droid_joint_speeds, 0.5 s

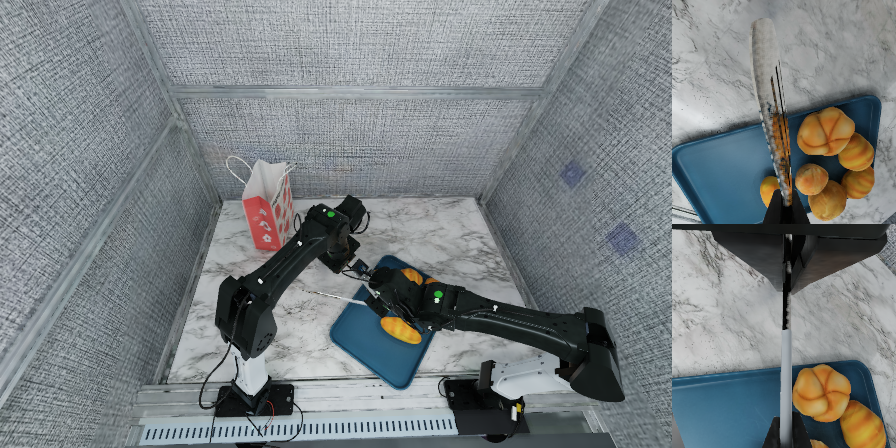R joints 63 80 62 -31 25 1, 235 -5 197, 65 34 -68, 67 -68 30, 6. L joints -37 104 102 -74 1 -82, 308 66 197, 19 -16 -97, 68 -70 25, 5. Camera -116 104 881, 64 -2 -77, -3 -100 1

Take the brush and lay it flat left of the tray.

[0.00, 0.00, 0.00, -0.01, 0.00, -0.02, 0.58, 0.00, 0.00, 0.00, -0.02, 0.02, 0.02, 1.00]
